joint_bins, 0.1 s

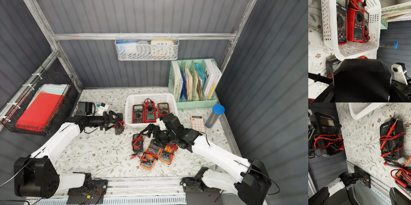R joints 42 65 46 -20 -27 71, 194 -22 196, 20 80 -56, -16 -54 -83, 86. L joints -4 76 54 -32 50 -34, 304 152 190, 31 -80 -51, 5 -52 85, 67. Camera -119 -49 873, 63 -1 -78, -3 -100 0

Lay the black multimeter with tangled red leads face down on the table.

137 133 136 115 140 133 254 133 130 133 116 118 141 78
